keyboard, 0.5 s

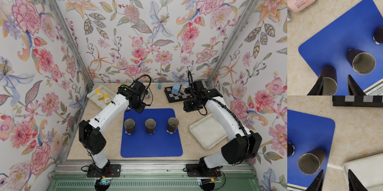R 281 680 452, -10 94 31, 97 3 23, 39. L -33 682 453, 20 94 27, 84 -2 -55, 39. Camera 883, -1 77 64, 100 1 0

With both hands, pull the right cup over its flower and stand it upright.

L> s1
